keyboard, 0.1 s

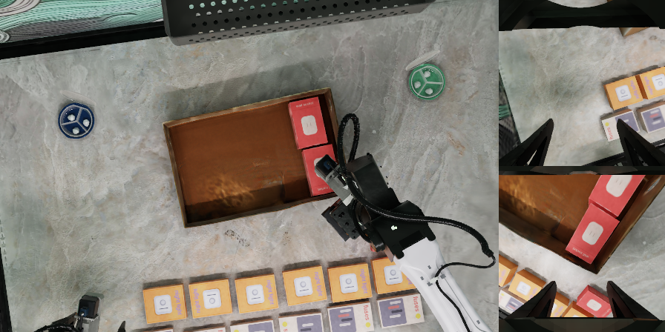R 180 1163 -14, -21 97 14, 73 6 68, 72. L -279 1156 -242, 9 89 46, 98 -1 -18, 90. Camera 1273, 0 100 4, 100 0 0

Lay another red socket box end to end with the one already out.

R> a8 r1 w7 e4 x1
